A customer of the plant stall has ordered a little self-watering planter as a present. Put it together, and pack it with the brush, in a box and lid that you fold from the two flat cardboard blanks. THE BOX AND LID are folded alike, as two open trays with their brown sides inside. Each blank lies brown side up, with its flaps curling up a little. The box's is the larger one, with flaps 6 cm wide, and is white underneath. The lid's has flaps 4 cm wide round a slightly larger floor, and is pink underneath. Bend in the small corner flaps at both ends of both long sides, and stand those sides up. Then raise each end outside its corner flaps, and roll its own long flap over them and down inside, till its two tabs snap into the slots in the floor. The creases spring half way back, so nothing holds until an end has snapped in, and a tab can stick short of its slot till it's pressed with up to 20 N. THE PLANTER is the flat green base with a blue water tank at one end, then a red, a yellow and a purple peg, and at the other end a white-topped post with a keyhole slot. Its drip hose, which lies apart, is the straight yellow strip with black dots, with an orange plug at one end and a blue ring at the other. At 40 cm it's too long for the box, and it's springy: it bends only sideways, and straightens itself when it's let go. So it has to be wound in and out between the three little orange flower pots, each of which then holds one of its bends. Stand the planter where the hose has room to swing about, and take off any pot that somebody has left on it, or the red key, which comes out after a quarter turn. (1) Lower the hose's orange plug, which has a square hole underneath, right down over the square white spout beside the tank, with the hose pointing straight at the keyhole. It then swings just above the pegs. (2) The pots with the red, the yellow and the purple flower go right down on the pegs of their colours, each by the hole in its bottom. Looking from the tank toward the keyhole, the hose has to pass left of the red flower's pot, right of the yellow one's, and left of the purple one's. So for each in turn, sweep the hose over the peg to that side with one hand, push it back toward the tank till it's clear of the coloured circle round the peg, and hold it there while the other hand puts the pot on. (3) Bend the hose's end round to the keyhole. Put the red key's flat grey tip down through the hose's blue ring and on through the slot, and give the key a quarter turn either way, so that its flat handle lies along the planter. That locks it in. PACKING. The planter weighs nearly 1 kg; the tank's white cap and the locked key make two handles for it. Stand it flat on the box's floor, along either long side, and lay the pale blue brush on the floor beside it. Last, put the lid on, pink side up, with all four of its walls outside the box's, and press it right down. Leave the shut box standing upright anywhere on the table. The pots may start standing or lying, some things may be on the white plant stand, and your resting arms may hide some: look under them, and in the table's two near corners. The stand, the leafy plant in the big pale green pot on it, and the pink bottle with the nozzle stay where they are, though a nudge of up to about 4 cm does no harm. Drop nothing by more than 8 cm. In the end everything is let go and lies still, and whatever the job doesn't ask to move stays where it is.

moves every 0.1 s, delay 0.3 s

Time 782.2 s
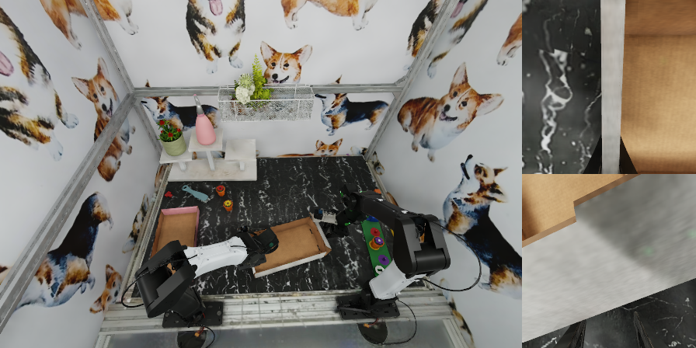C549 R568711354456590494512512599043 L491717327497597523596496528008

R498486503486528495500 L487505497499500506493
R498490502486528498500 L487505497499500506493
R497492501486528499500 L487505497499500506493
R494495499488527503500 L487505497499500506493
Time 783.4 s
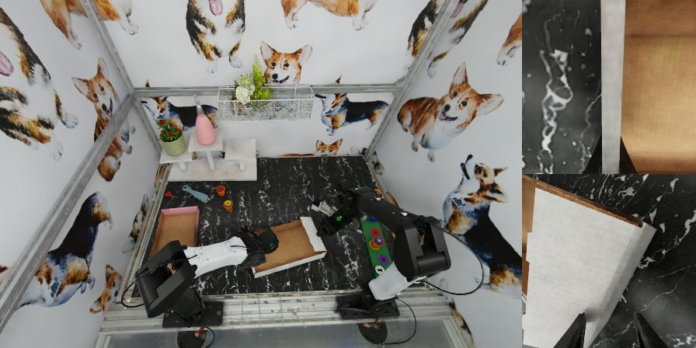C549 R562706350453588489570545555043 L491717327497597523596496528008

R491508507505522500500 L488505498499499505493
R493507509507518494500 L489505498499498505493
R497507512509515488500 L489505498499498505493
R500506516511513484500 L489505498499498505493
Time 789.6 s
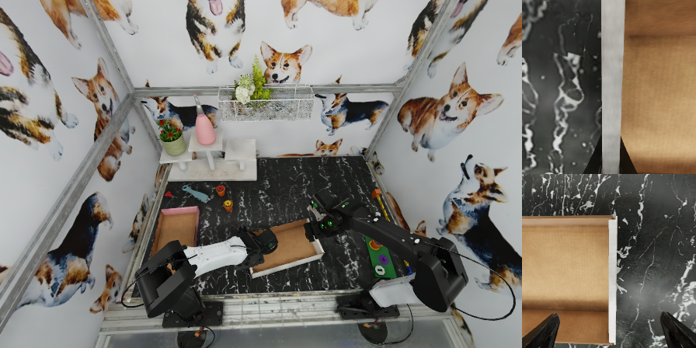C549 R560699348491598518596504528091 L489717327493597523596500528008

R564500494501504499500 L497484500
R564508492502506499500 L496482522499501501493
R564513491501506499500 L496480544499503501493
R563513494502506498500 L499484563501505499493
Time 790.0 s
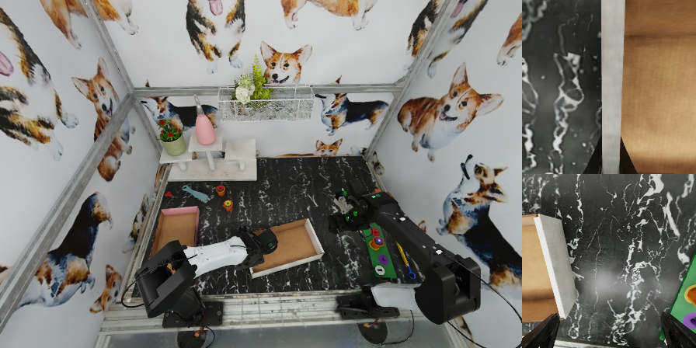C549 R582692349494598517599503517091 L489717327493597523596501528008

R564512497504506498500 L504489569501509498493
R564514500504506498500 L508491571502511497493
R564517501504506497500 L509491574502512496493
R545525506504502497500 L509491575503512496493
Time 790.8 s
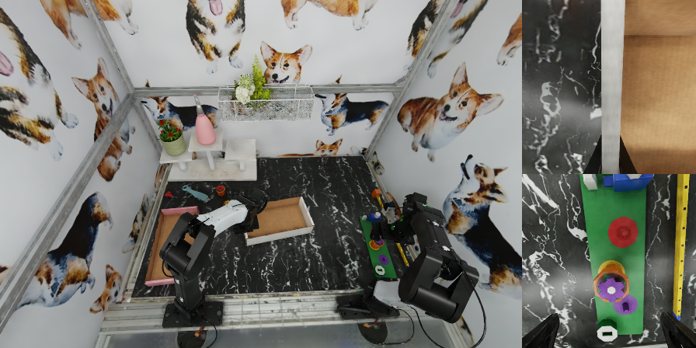C549 R622703343499599514599503490091 L483715361490598519597505522008

R506500508505499498500 L505489571503510497493
R505500506504500499500 L505495561502509497493
R504500505503500499500 L505500551502508497493
R504500504503500499500 L505507530501506497493
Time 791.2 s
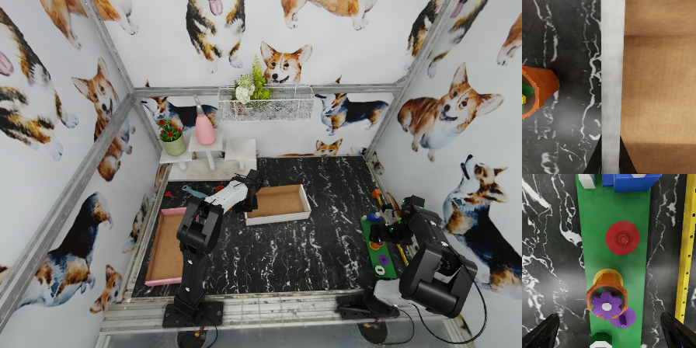C549 R623707345499599515600502494091 L482715385492598521599505515008

R504500504503500499500 L505511517501504497493
R504500504503500499500 L504508508501502498493
R504500504503500498500 L504505506
R505500504503500498500 L504505505
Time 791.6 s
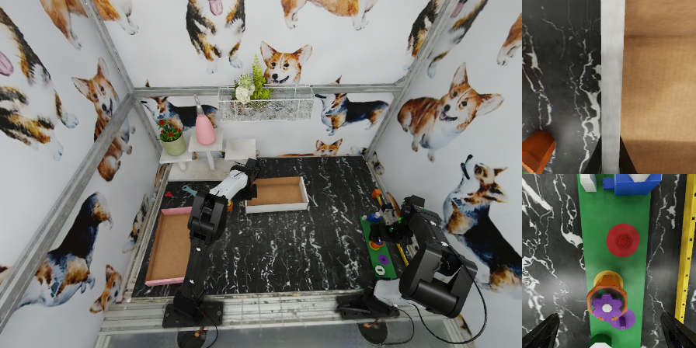C549 R623707345499599516600502494091 L482717399495598522600503509008

R505500504503500498500 L504505505
R505501504 L504505505
R504501504 L504505505
R504501503 L504505505
R504501503 L504505505
R504501503 L503505504
R504500503 L503504503
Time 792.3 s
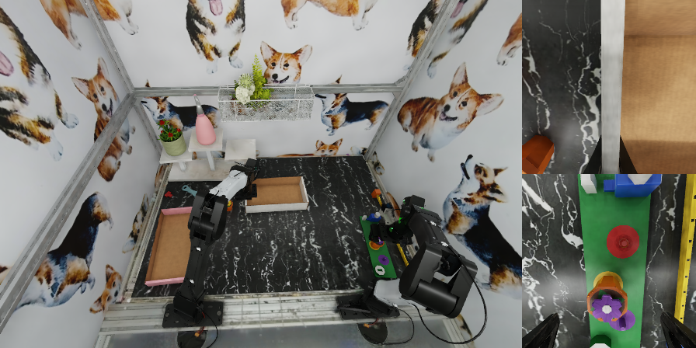C549 R623707345499599517600502495091 L482718400496597522600503508008

R504500503 L503504502
R504500503 L503504502
R504500503 L503504502
R504500503 L503504501
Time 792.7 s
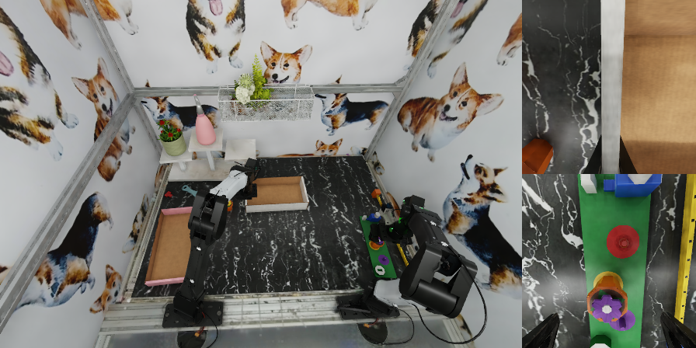C549 R623707345499599517600502495091 L482718400496597523600502508008

R504500503 L503504501
R503500502 L503504501
R503499501 L503504501
L503504501
L503504501
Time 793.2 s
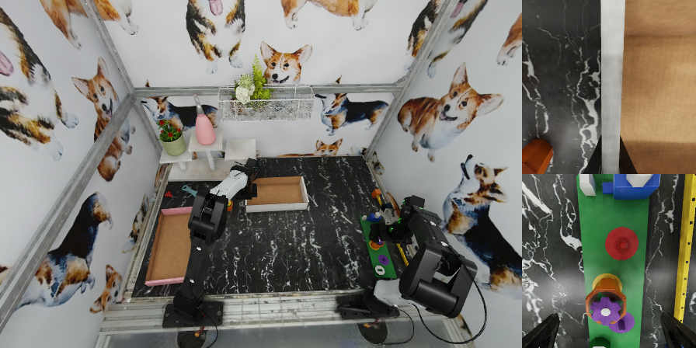C549 R623707346500598518600501495091 L482718400496597523600502507008

L503504501
L503504501
R502509503500500499500 L502500500500501499523
R503518506500499497500 L501497499500501499523
R501525508500500494500 L501484499500500499517
R500527509499500491500 L502469500
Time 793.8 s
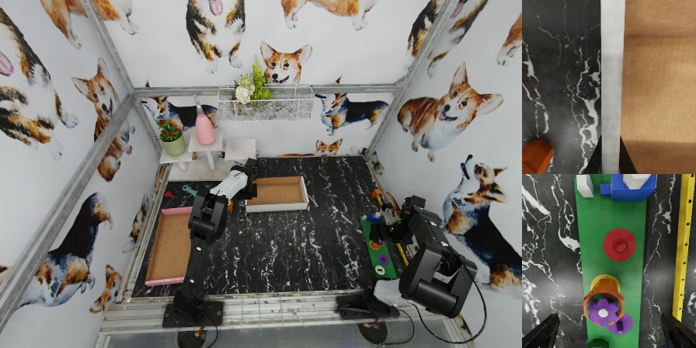C549 R624707346500598518600501495091 L482718400496597523600502507010

R500524511500500489500 L503455503
R502521511500502489500 L504445507504500497500
R505518509501503492500 L503445505504500497500
R506516507501504494500 L502448502503500498500
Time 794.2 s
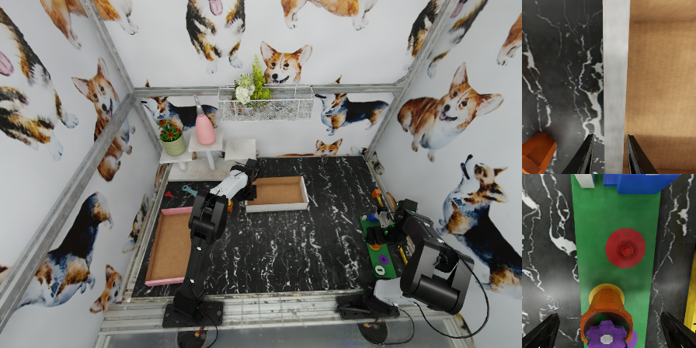C549 R622715347503598518600497497091 L481717398495598519600504507029

R510510505501504496500 L501452499
R512505504501503497500 L500453500
R513503503501502499500 L500467499
R512503501500501501500 L500480499
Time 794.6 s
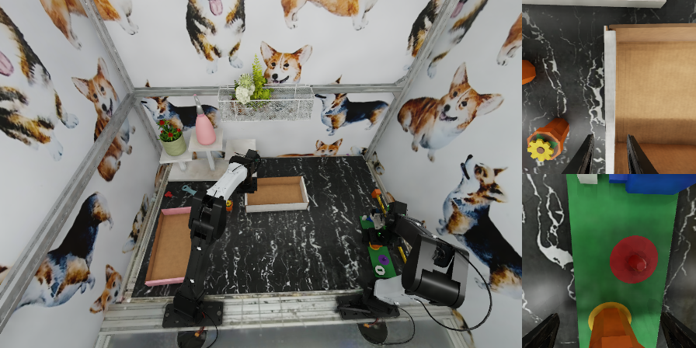C549 R622720348509598518600492497091 L482704400495598521600503506029

R509505502500500506500 L499491498
R504506503500499511500 L500492500
R499503506501499510500 L502489503502499498500
R496502506501499506500 L502489505503499498500
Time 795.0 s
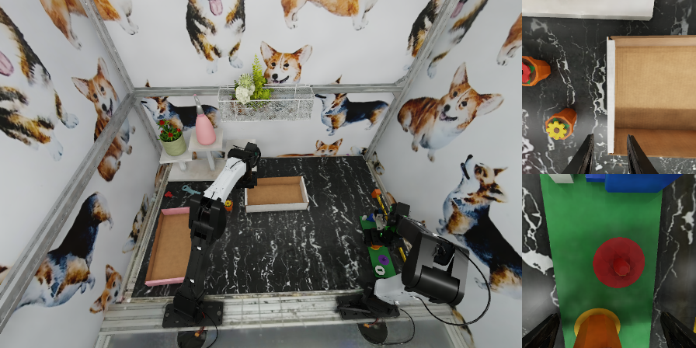C549 R625722348510598518599491494091 L482697400495598522600503506029

R496500506 L502488505503499498500
R498500505 L502488505504499497500
R498500505 L502488506504499497500
R498500504 L503487506505499497500
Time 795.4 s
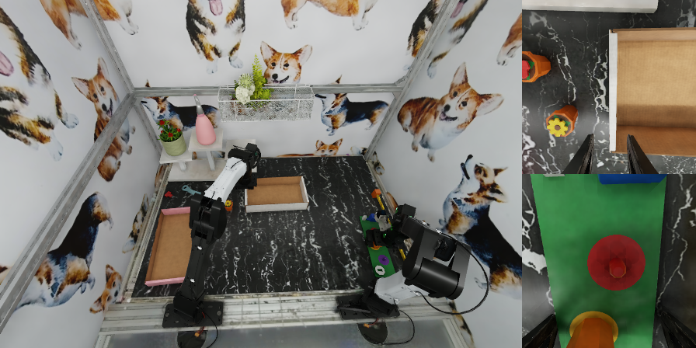C549 R626723348501598518600500494091 L482697399495598519600504506029

R498500504 L503487506504499497500
R499500504 L503487506504499497500
R499500504 L503487506504499497500
R498500504 L502488506505499497500
R499500504 L502488506505499497500
R499500504 L502489505504499497500
R499500504 L502489504504499498500
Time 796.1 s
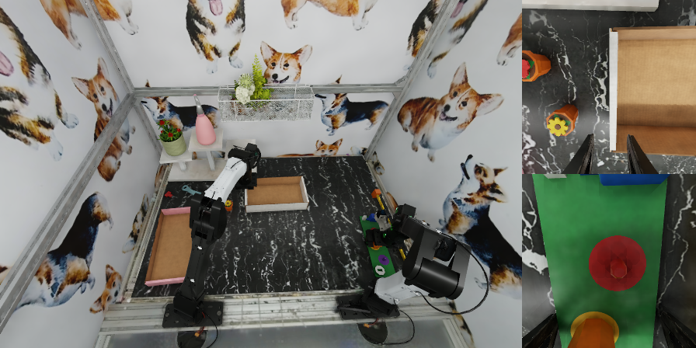C549 R625723348501598519600500494091 L482697399495598519600504506029

R499500504 L502489504504499498500
R499500504 L502489504504499498500
R499500504 L501489504504499498500
R499500504 L502489504504499498500
R499500503 L502489504504499498500
L501489504503499498500
L501489504503500498500
L502489504504500498500
L501490504503499498500
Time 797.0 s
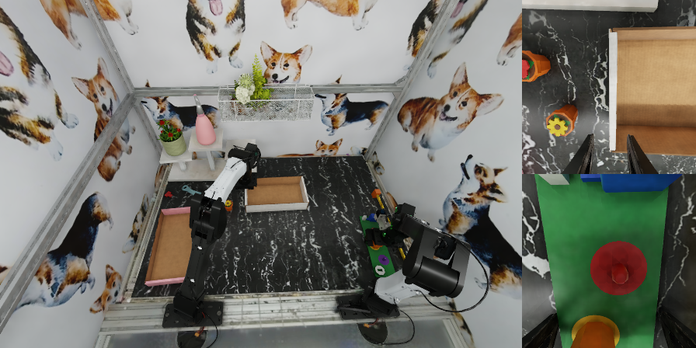C549 R625723349501598519600500495091 L482697399495598519600504506029

L501491503503499498500
L501491503503499498500
L501491503503499498500
L501491503503499498500
L501491503503499498500
R499500499500500500460 L501491503503500498500
R499500500500500500460 L501491503503500498500
R500500499500500500460 L501491503503499498500
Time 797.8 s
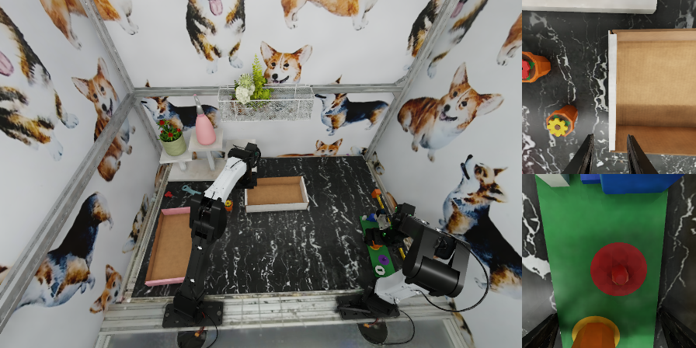C549 R625723349501598519600501494091 L482697399495598520600504506029

R500500499500500500460 L501491503503499498500
R500500499500500500460 L501491503503499498500
L501491503503499498500
L501491503503499498500
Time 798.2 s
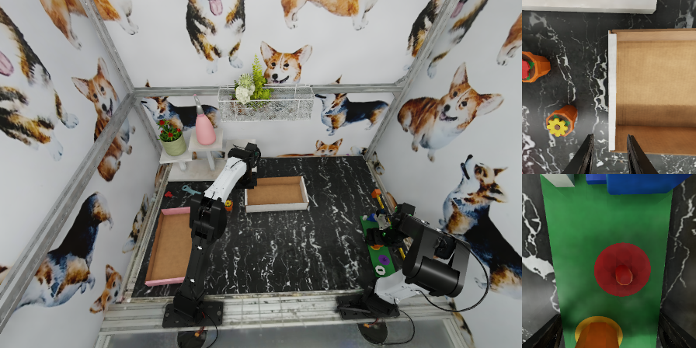C549 R625723349500598519600501494082 L482697399495598520600504506029

R502488505503500499490 L501491503503500498500
R505475511506500498490 L501491502503500499500
R504463517509500496490 L500491501
R504450523513500495490 L500492501
R489452522513505494490 L500492500
R474459520512510495490 L500492500
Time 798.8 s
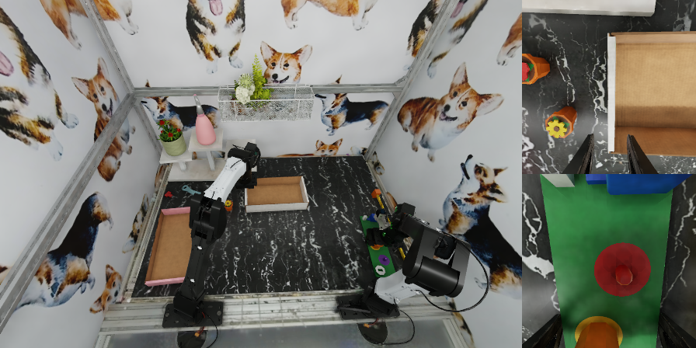C549 R625722349500598518600501494082 L482697400496598520600503506029

R461470513509514497490 L500492500
R458480505506518499490 L500492500
R460486500505521499490 L500492500
R462487499505523498490 L500492499
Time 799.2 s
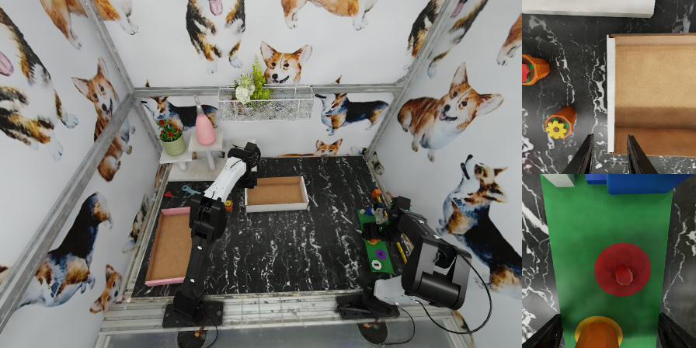C549 R617714353501597523600500494082 L482697400496598521600503506029

R463486502506524498490 L500492499
R463484505508525498490 L500492500
R463484506508525498490 L500492500
R463483507509525498490 L500492500
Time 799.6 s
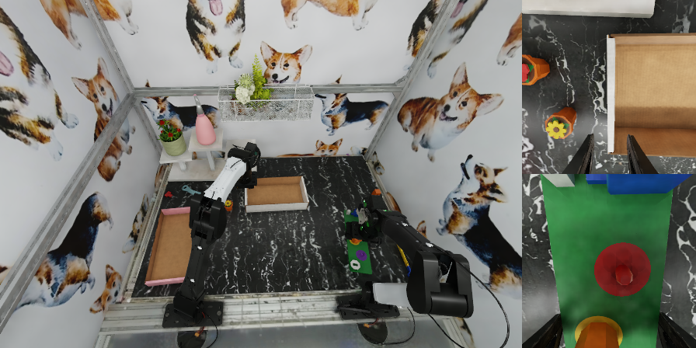C549 R599713350502598520599502484082 L482697400496598521600503506029

R463483509509525498490 L500492499
R462482513509526498490 L500492500
R460481515510526499490 L500492500
R459481515510525499490 L500492499
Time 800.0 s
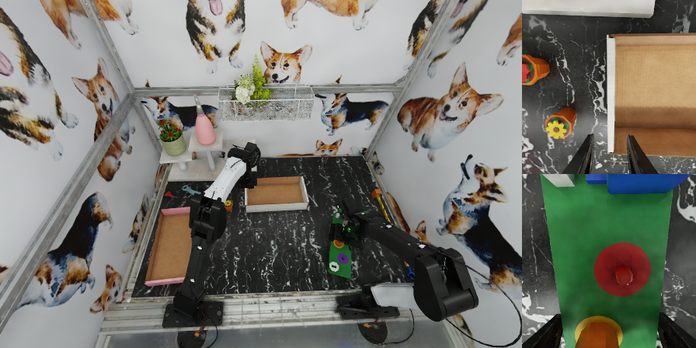C549 R583714346504599517595501470082 L482697400496598521600503506029

R458482514510524499490 L500492499
R458483513510524499490 L500492499
R458483511510524499490 L500492500
R458483511510523499490 L500492500
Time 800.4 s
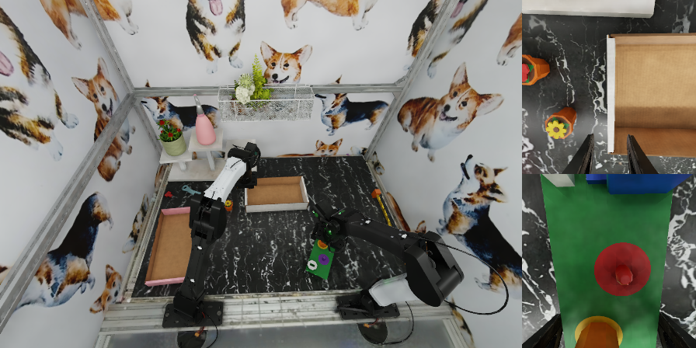C549 R567714344507599514589500455082 L482697400496598521600503506029

R458482510509523499490 L500492500
R458483510508522499490 L500492499
R459486509508522499490 L500492500
R461489507508522499490 L500492499
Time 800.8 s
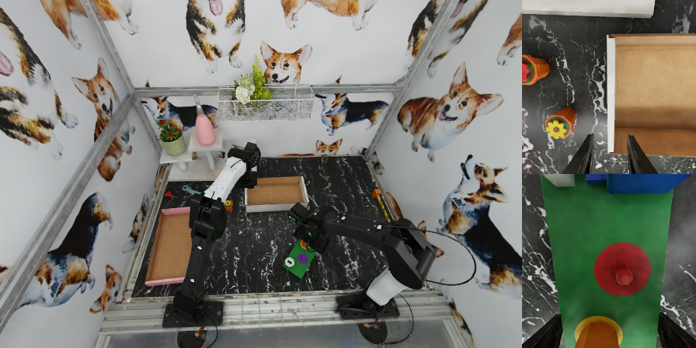C549 R549714343509599513580501440082 L482697400496598521600503506029

R474494505507517498490 L500493499
R487498504505513497490 L500493499
R500500505504508496490 L500493499
R504501506504505496490 L500494499
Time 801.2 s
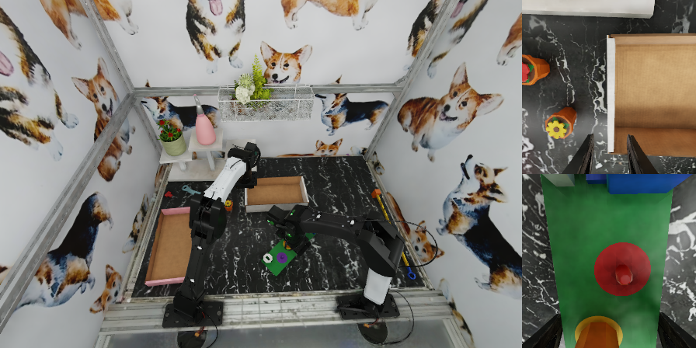C549 R533715343510599512569502427082 L482697400496598521600503506029

R504502506504503497490 L500494499
R503504506504502498490 L500494499
R504507505503501498490 L500494499
R506510503502500497490 L500494499
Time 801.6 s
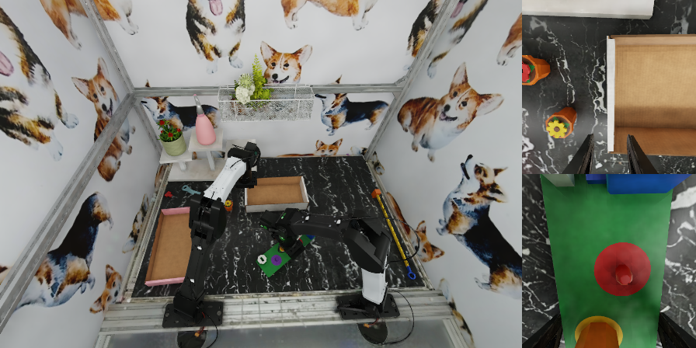C549 R531720341513599510563499422082 L482696400496598521600503506029

R507506502502500497490 L500494499
R507505502502500497490 L500495499
R507503502 L500496499
R507503502 L500499499
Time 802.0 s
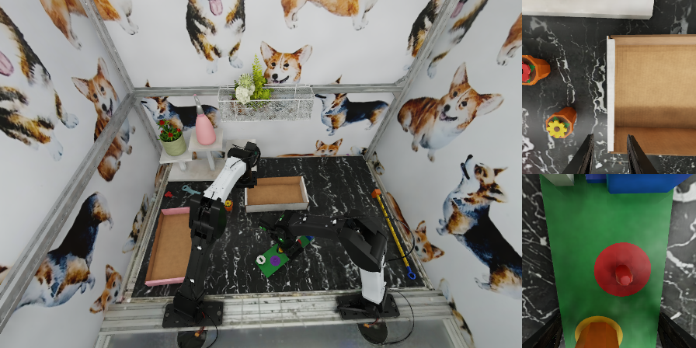C549 R530723342513599510562500421082 L482696400496598522600502506029

R507503502
R507503502
R507503502
R507503502
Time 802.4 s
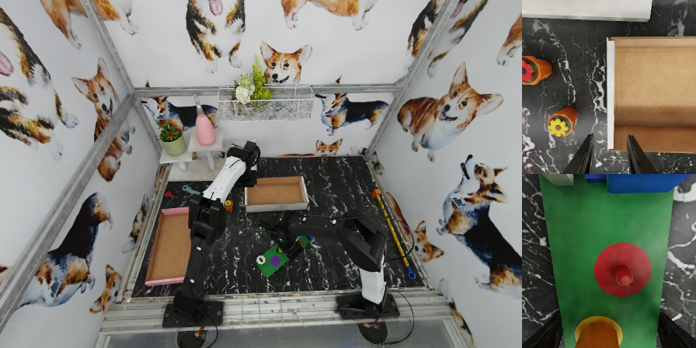C549 R530723342514599511562500421082 L482695400497597522600502506029

R503500501501500498514 L500500499500500500540
R500497500501500498511 L500500500500500500540
R499484499501500498510 L500499500500500500540
R498471497 L500499501500500500523
R498459497 L500499501500500500513
R500452496501500497500
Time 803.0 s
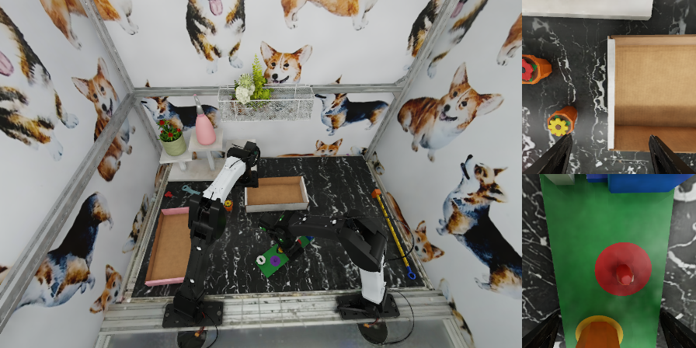C549 R529723342513599511562500421091 L482695400496597522600502506073

R514451500499494496500
R527452505498488495500
R548462516495477493500 L511500485500507500500
R561472527493468492500 L522502469500514500500
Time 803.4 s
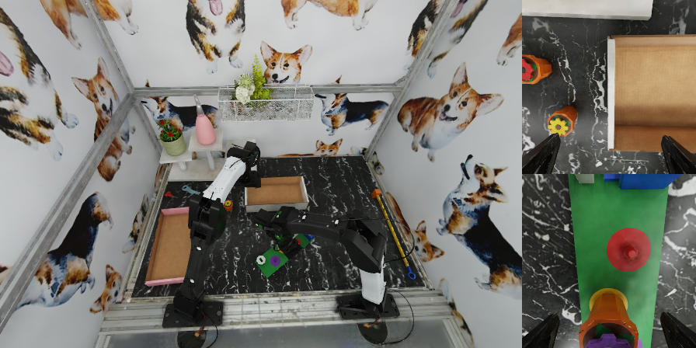C549 R526715342513599511563501422091 L482695400496597522600502506090

R569480532492461492500 L532504453499521500500
R571486529490456491500 L543500450501526498500
R567487528490452491500 L546501453503527497500
R565487529490450492500 L543505453502527497500
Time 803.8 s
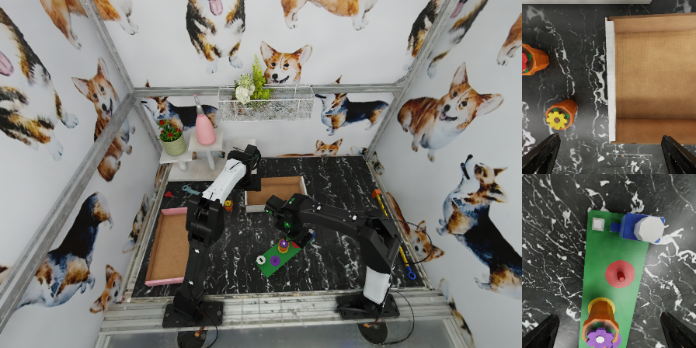C549 R537706349514599510575496434091 L484696393496598519600504501090

R565487529490449493500 L542507453501527497500
R565487529490449493500 L542508452500527497500
R565486530491449493500 L541507451500527497500
R563484532492448493500 L541507449500527498500
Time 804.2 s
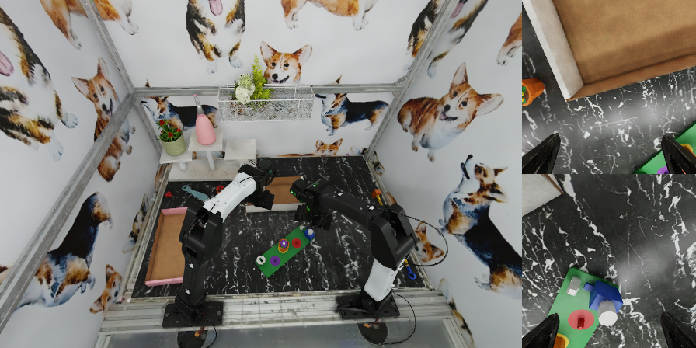C549 R558705360516599505593486467091 L498696376502598519596503474090

R562484535492448492500 L541507448500527498500
R562486536491449491500 L540508448499527498500
R563491534489449491500 L539511448499527498500
R564492533488450491500 L538513449499528498500
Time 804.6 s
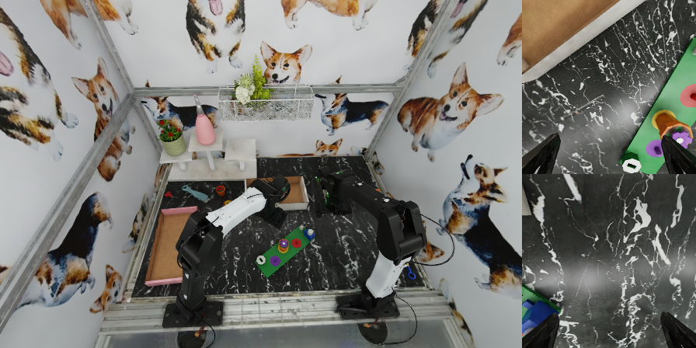C549 R578702371518598504598482510091 L510698360508598518586502449090

R564491532488450491500 L528521464499520498500
R563490532489450491500 L518527481499511498500
R562490531488450491500 L508522495499504499500
R562491530487450492500 L505516500
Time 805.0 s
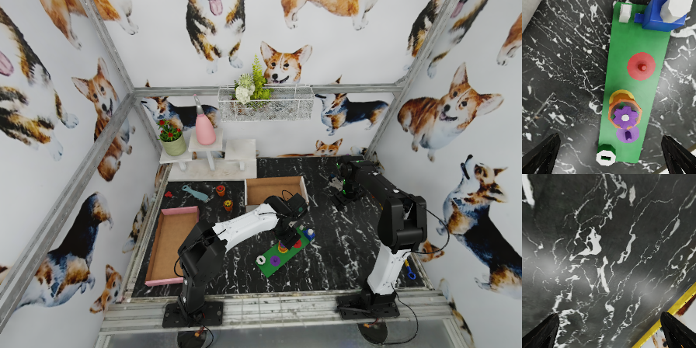C549 R598701384521598505584479551091 L523700343513598514568501427090

R563491530487451492500 L504512500
R562493529486451492500 L502513499
R560495526486452492500 L501513498
R557498523485452492500 L500513498
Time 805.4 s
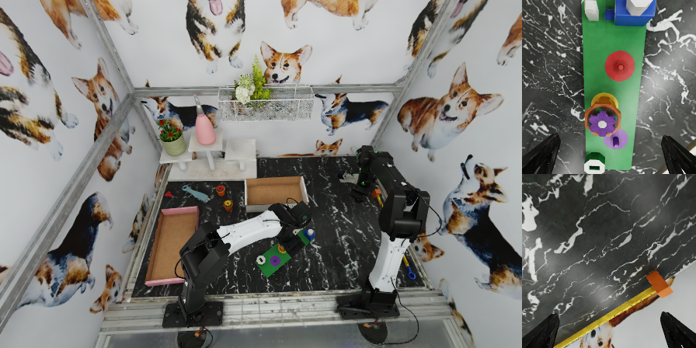C549 R618699397525596509553479582091 L526703340516598514564500423090

R541510512484464496500 L500513498
R526520502483476499500 L500513498
R510519492486486501500 L500513498
R501511488489491501500 L500513498
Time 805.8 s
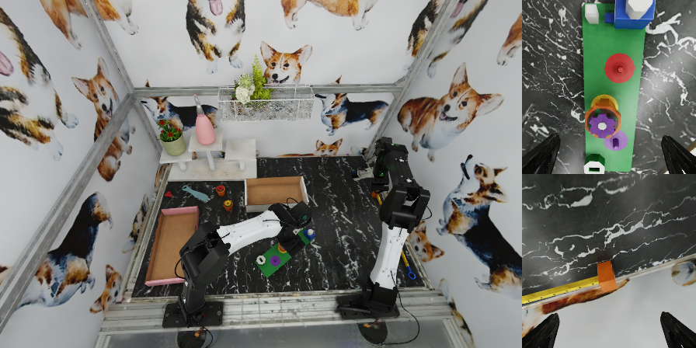C549 R637698410528595513513483598091 L527703340517598514564500423090

R498500488493494501500 L500513498
R499497491495497500500 L499512498
R500497492496498500500 L499510497
R500496493497498500500 L499506498
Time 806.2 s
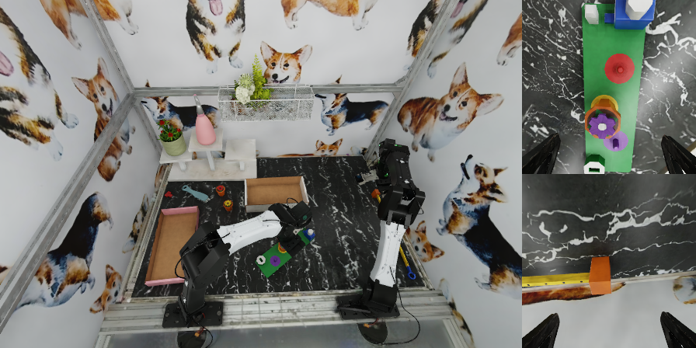C549 R642704411527596507500493600091 L527704341517598514564500423090

R500497494 L500503498
R500497494 L500503498
R500497494 L499503498
R500497494 L499503498
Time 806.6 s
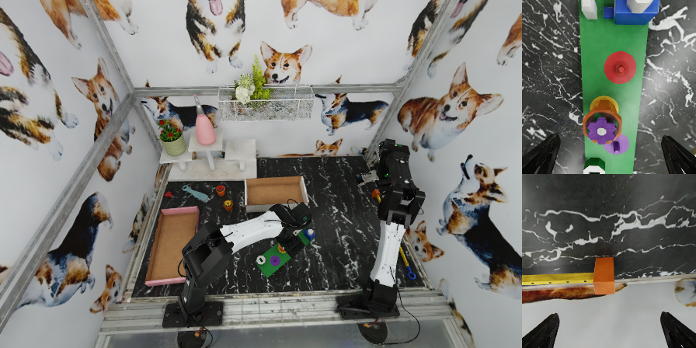C549 R642704410527596506498494600091 L527706340515598513564500423090

R500497494 L499502498
R500497494 L500502498
R500497494 L499502498
R500497494 L499502498
R500497494 L499502498
R500497494 L500502498
R500497494 L499502498
R500497494 L499502498
R500497494 L499502498
R500497494 L499502498
R501497495 L500502498
R501497497 L500502498
R501497498
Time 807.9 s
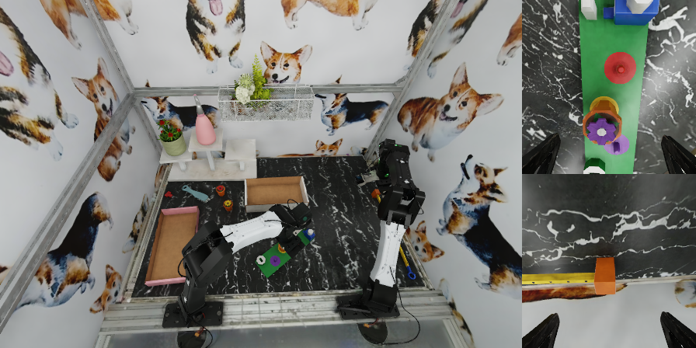C549 R642704410527596506497495600091 L527706340515598513563500423090

R501496498
R501496499
R501496499
R502496499500501499460 L503511502499501499500
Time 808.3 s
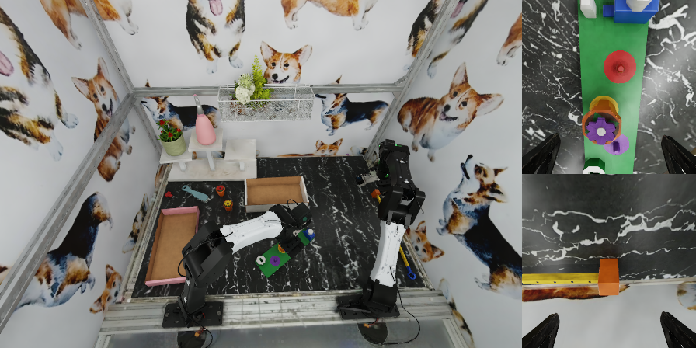C549 R642704409526596504497496600091 L526706340515598513563500423090

R502496499501501499460 L507520504
R502496500501501499477 L507526507496501497500
R502496500 L506526510494501494500
R502494501 L505522511493500492500
